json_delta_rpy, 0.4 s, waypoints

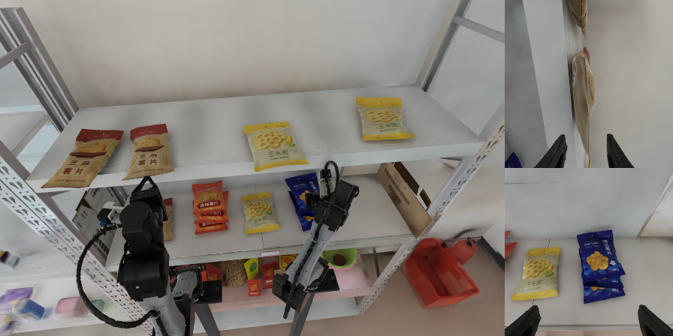R 188 -272 322, 85 0 -53, 0 -100 1, 93. L 66 254 572, 98 20 1, 0 -2 100, 41. Camera -421 8 1068, 72 -4 -69, -9 -100 -3

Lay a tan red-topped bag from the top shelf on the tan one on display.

{"left": {"position": {"x": 30.2, "y": 8.0, "z": 4.3}, "rotation": {"roll": -1.3, "pitch": 0.2, "yaw": 1.6}, "grip": 0.43}}
